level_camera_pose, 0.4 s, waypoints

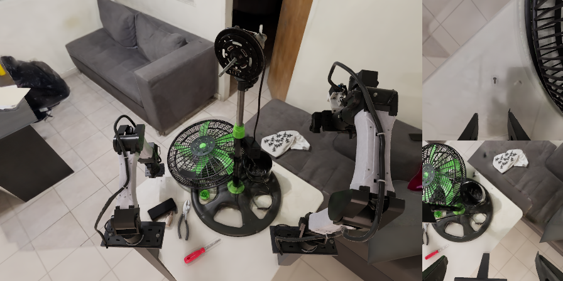R 367 569 507, 0 88 47, 100 1 -3, 92. L -328 1116 658, -1 99 15, 99 -1 13, 29. Camera 1200, -2 78 63, 100 3 0
R592642377500588547600501497092 L418779414499599515599499513029

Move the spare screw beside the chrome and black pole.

L418788417498598518599500514028
